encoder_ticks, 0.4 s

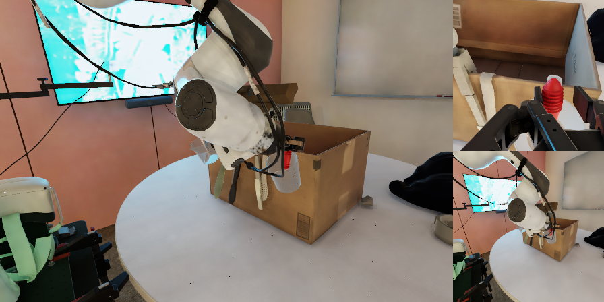R joints -15 13 -6 -125 112 139 43, 670 -146 288, 87 31 -39, 34 -94 1, 40. Camera 233 -560 460, 50 81 -29, 84 -54 -5
1873,2196,1983,628,3321,3625,2537,40

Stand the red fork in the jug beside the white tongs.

1864,2129,1982,596,3270,3634,2588,40
